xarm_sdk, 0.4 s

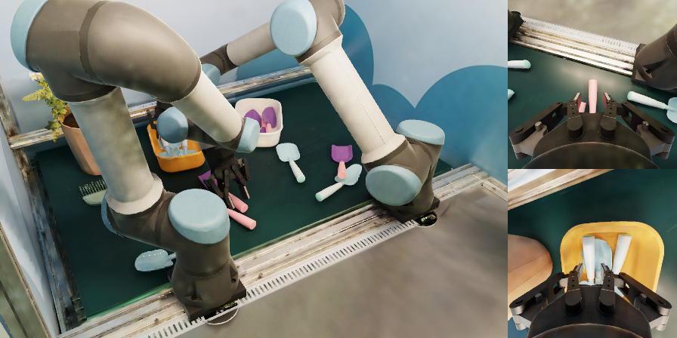R 586 177 54, 3 17 -98, -19 -97 -17, 38. L 166 137 76, -47 -14 -87, -30 95 1, 46. Camera -633 538 830, 70 -40 -59, -49 -87 0
right.set_servo_cartesian([586.2, 177.1, 54.5, -170.0, 0.0, -11.1])
right.set_gripper_position(378)
left.set_servo_cartesian([165.7, 137.0, 75.7, 179.7, -29.3, -162.3])
left.set_gripper_position(461)

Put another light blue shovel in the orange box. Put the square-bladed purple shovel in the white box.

right.set_servo_cartesian([546.9, 136.7, 106.2, -171.1, -0.1, -11.7])
right.set_gripper_position(458)
left.set_gripper_position(462)
